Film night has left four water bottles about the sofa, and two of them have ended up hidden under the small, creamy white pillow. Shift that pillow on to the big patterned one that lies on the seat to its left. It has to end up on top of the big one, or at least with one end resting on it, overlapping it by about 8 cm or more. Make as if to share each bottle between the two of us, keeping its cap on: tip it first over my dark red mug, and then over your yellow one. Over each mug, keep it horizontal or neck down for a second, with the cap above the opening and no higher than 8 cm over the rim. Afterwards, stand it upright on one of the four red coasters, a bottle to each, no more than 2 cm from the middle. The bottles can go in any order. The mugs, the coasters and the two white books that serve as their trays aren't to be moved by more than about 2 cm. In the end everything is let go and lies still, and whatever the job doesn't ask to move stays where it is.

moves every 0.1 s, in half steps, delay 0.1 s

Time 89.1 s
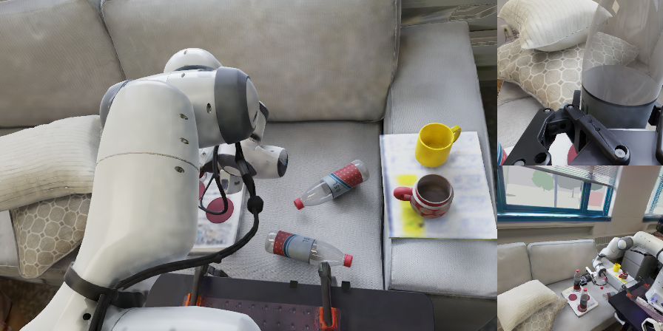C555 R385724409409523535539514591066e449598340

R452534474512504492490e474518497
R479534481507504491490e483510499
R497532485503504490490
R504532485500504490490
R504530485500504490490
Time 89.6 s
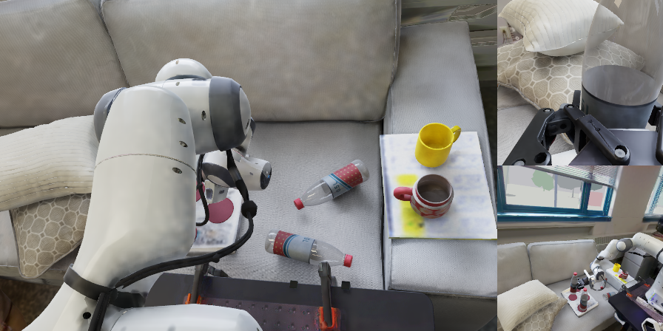C555 R376725407409519537539508592066e446601339

R504530483500504490490
R504532483500502490490
R501528480499502492490
R498518483498500493490
R499508489
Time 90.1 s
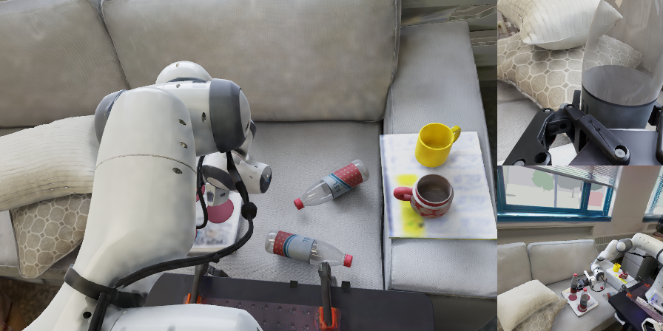C555 R377728406410522539541506591066e445602339

R499500494
R502494497
R506494499
R504492501
R503492500
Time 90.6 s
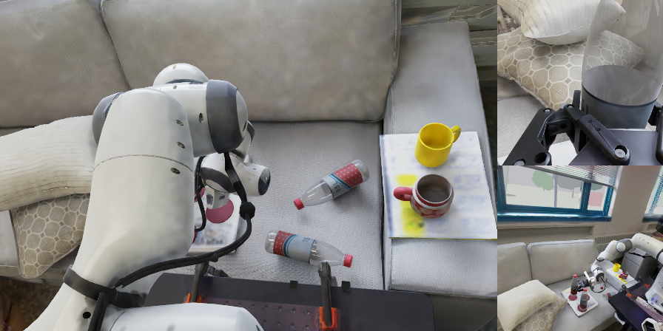C555 R376730405411524538541506591066e444602339

R501492498
R500494497
R500496497
hold
hold
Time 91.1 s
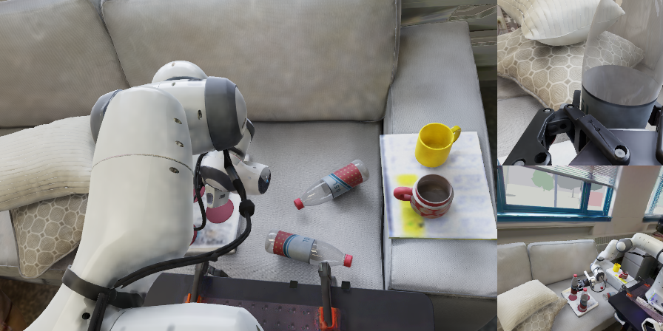C555 R377729405411524538541506591066e444601339

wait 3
R499518502
R499532502
R499544502
R498550503
R495552506
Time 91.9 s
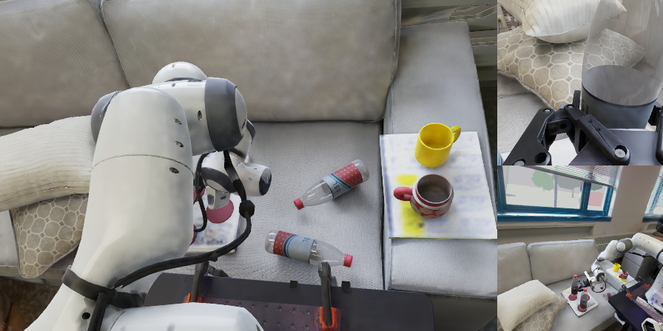C555 R377731404411525538541506591066e444602339

R495542509
R494536511
R496534512
R496534512
R497532510
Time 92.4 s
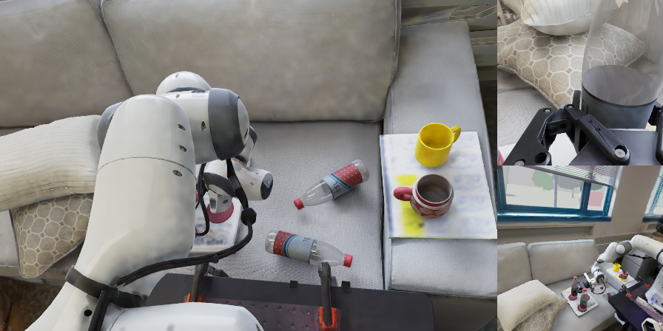C555 R377735404411525538541506591066e444606338

R495532509
R495532509
R495528509
R495524509
R497520507
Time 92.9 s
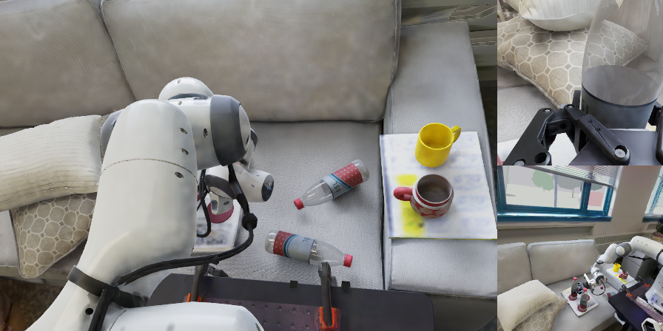C555 R377738404411525538541505591066e443609338

R497518507
R497516507
R497510507
R499504507
R501500506
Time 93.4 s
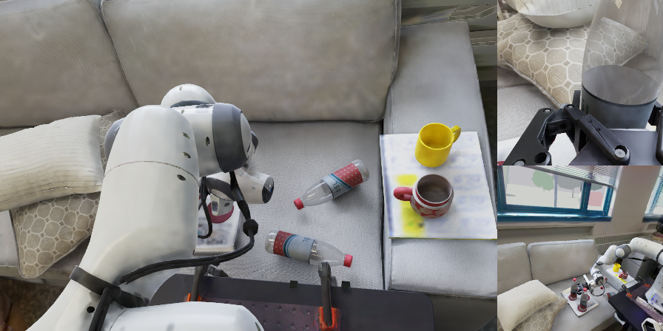C555 R376740405411524538541507591066e443612337

hold
hold
R502500497
R502500497
R502500497
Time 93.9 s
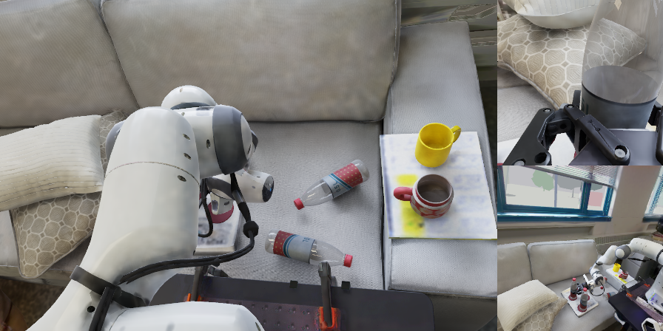C555 R376740406411523538541506591066e443613337

R502500497
R502500497
R502500497
R502500497
R504500495500500500518
R504500495500500500518
R505498497500500500518
R505498497500500500512
R523490488
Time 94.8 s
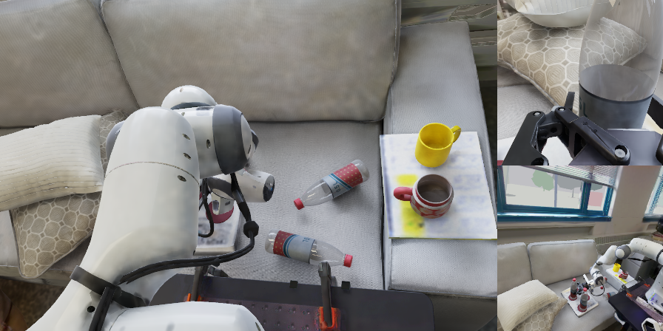C555 R377740406411524538540506591082e443613337

R543484478
R565470467
R578454463
R574446465
R569416465
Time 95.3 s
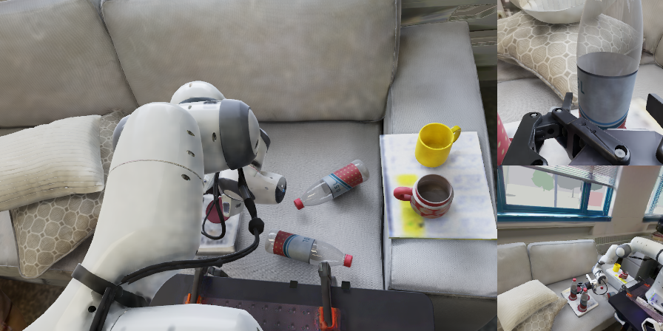C555 R386740402411525537540508591084e447610338

R559392465
R545366467
R533348468
R524346470
R518350468
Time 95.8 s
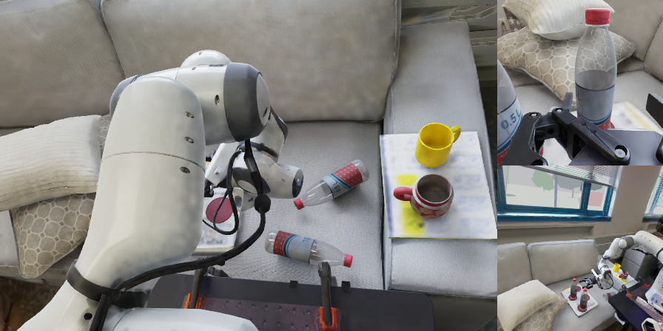C555 R397725399411524538541508591084e454595339

R510390472
R503426474
R499458479
R497476482
R496484486
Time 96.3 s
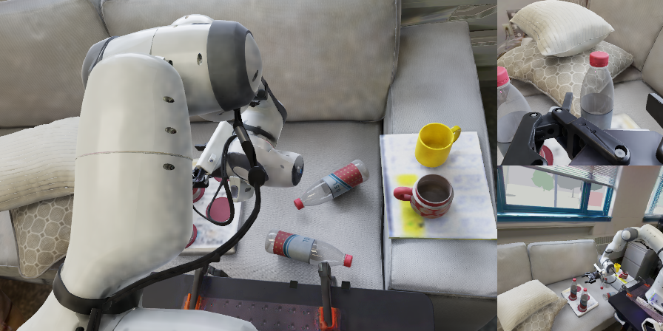C555 R399711397411524537540508591084e455579339

R496484492507500501500
R497484498
R499486502
R499490504
R499494504e493496499
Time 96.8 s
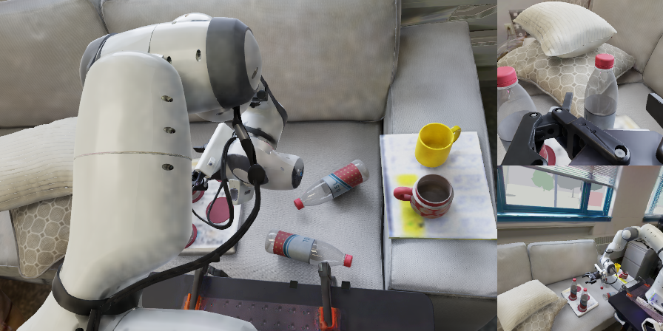C555 R399709395410524537540506592084e455578338

R498498503e492498501
R498502503
R499504502
R499506502
R499506502
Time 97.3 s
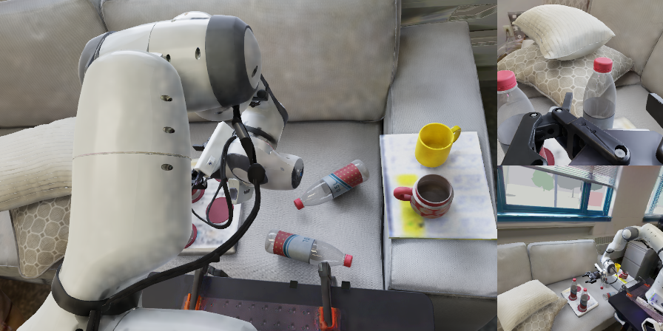C555 R399708396410523538541506591084e455577338

R497506500
R497506500
R498504499
hold
hold
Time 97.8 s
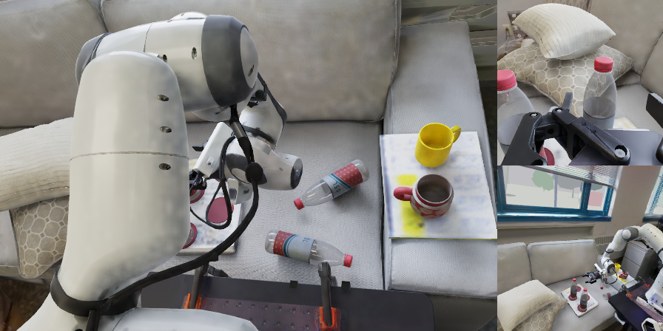C555 R399708395411523538540506591084e455577338

hold
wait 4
R535528485495500491500e508504499
R628590436484496469500e527512498
R756662359469490439500e551520497
R727638369473490448500e548518497
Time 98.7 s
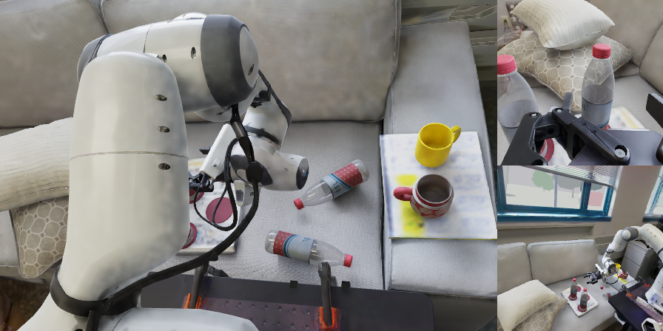C555 R407715392413532537540505591084e456577338

R802644311463488437500e569522494
R704592361474490456500e552514493
R762596307464484443500e556514491
R676560359476486460500e539510493
R710554327469482455500e543510491
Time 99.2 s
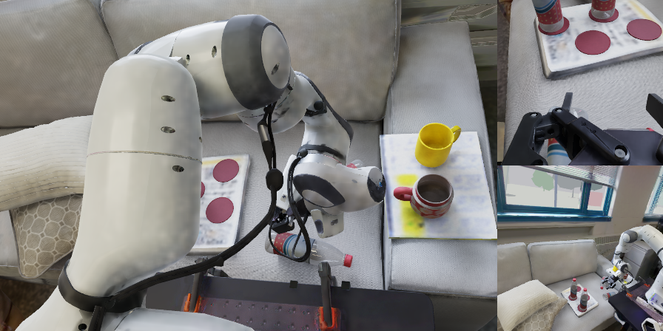C555 R458738362429567522538510592084e465581337

R674536350473484463500e537508492
R621524390480486474500e528506494
R559512439490492487500
R514510473497492495500
R497508485498492496500
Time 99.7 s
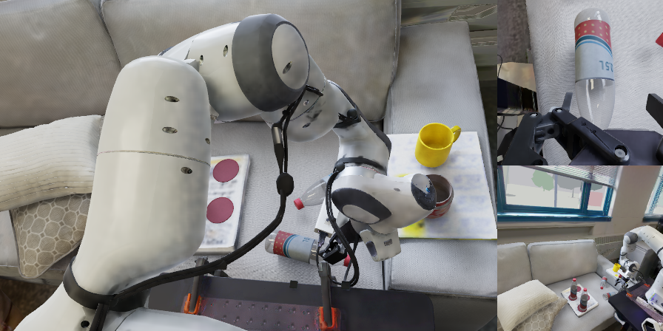C555 R484742342442581510537515592084e470582336

R494508485497492498500
R494508485497492498500
R493506489498494499500
R496504492
R498502496
